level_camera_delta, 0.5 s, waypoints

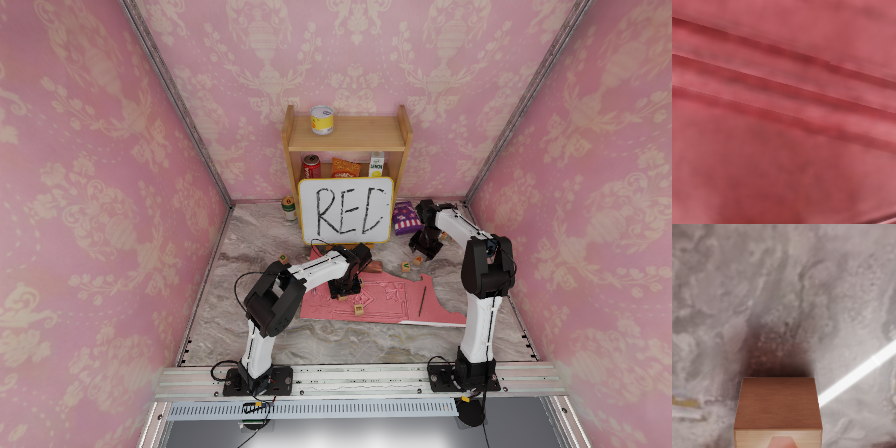R 322 837 500, 0 100 -3, 73 -2 -69, 53. L 21 855 354, 1 100 1, 98 -1 22, 53. Camera 894, -1 79 62, 100 1 0

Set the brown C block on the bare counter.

R500482500502499500501 L495509498498501502501
